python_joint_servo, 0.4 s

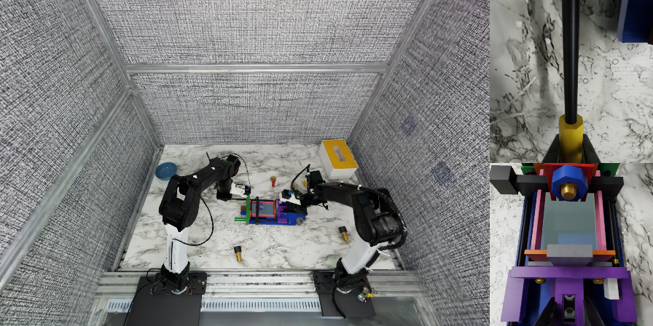R joints 11 101 51 -27 -46 -71, 292 -126 52, 3 73 -68, 100 -4 0, 22. L joints -25 118 87 -60 -3 66, 349 149 49, 1 5 -100, -100 3 -1, 16. Camera -138 52 897, 64 0 -77, 0 -100 -1
right.servo_j([0.191, 1.761, 0.897, -0.471, -0.802, -1.243])
right.gripper.move(0.022)
left.servo_j([-0.439, 2.054, 1.524, -1.046, -0.051, 1.160])
left.gripper.move(0.016)

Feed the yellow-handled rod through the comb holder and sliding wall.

right.servo_j([0.174, 1.764, 0.903, -0.492, -0.805, -1.277])
right.gripper.move(0.000)
left.servo_j([-0.414, 2.024, 1.485, -1.028, -0.039, 1.166])
left.gripper.move(0.000)
